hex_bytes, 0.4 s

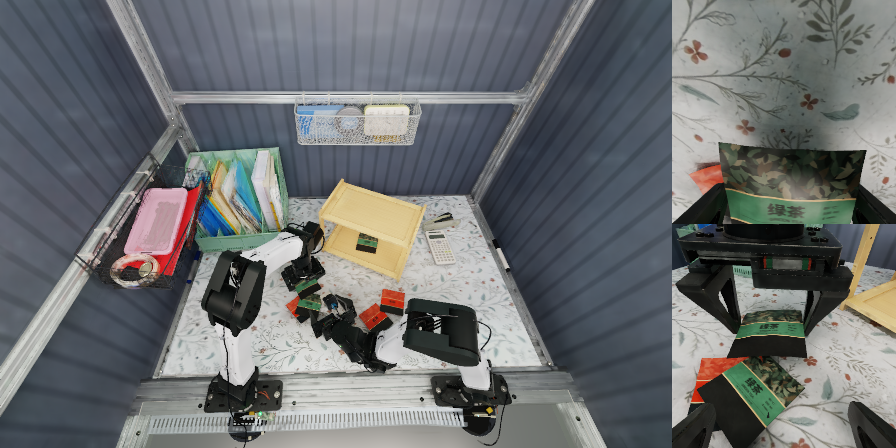R -38 819 347, -50 29 81, 85 -2 53, 88. L -107 830 434, -2 100 0, 87 2 49, 75. Camera 881, 0 77 64, 100 0 0

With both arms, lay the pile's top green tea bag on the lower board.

8008008008008008000007248587F27F28188592D3
